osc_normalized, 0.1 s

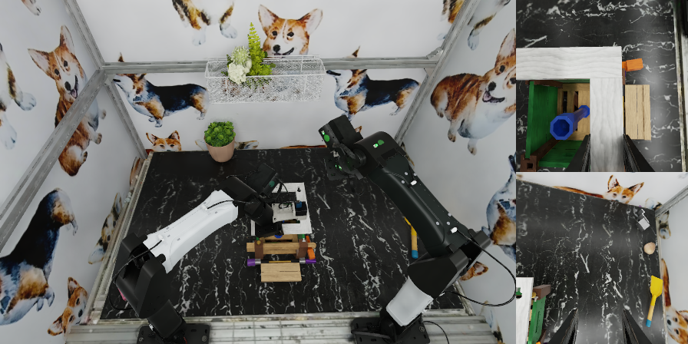R 365 -189 313, 59 -20 -78, 1 -97 26, 42. L 241 -5 195, 5 -50 -87, -100 0 -6, 29. Camera -130 61 891, 64 -1 -76, -3 -100 -1

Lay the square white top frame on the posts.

[0.000, 0.000, 0.000, 0.000, 0.000, 0.000, 0.11, -0.001, -0.001, -0.020, 0.003, 0.007, -0.002, 1.00]
